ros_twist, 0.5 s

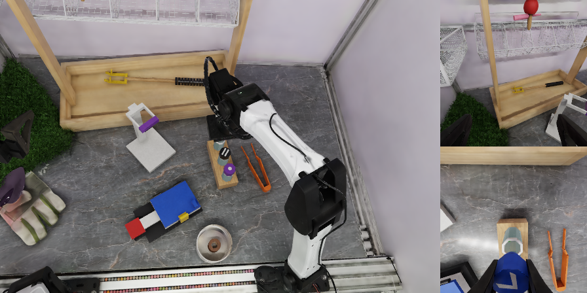R 393 -121 127, 21 3 -98, 16 -99 0, 30. L 326 333 346, 95 -25 -17, -25 -97 -1, 90. Camera 5 -6 865, 42 -13 -90, -6 -99 11

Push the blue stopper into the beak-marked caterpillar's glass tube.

right_twist: {linear: {x: 0.000, y: 0.000, z: -0.005}, angular: {x: 0.00, y: 0.02, z: 0.00}}
right_gripper: {position: 0.023}
left_twist: {linear: {x: 0.000, y: 0.000, z: 0.000}, angular: {x: 0.00, y: 0.00, z: 0.00}}
left_gripper: {position: 0.090}
